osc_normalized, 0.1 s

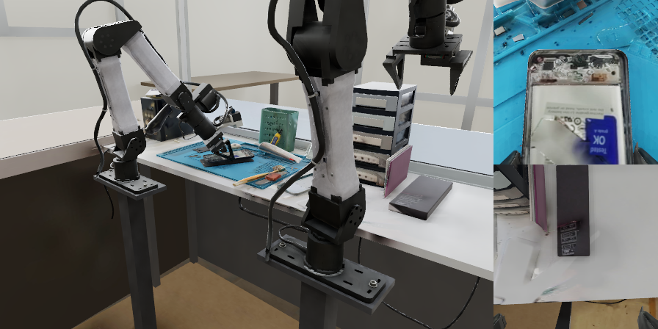R 273 -354 296, 44 0 -90, -1 -100 0, 92. L 308 217 31, 55 -31 -77, -50 -86 -1, 75. Camera -494 -560 380, 71 62 -33, 65 -76 0

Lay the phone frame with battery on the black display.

[0.000, 0.000, 0.000, 0.000, 0.000, 0.000, -1.00, 0.000, -0.001, -0.006, -0.001, 0.008, 0.001, -0.48]
